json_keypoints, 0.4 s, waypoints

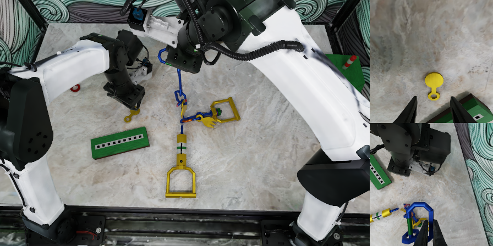R 354 18 301, 42 39 -82, 90 -27 33, 6. L 365 172 51, 0 -1 -100, -53 -85 0, 43. Camera -2 -18 698, 42 3 -91, 2 -100 -2
{"right": {"points": [303.3, -29.0, 399.4, 342.3, 21.1, 296.8, 365.4, 14.2, 305.3]}, "left": {"points": [364.6, 172.4, 171.5, 348.2, 145.0, 51.6, 381.9, 198.4, 51.4]}}

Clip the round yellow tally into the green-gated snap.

{"right": {"points": [303.6, -29.5, 398.7, 345.1, 19.8, 297.0, 363.2, 14.4, 303.6]}, "left": {"points": [363.9, 169.4, 146.0, 345.5, 142.6, 26.1, 380.4, 196.4, 25.9]}}
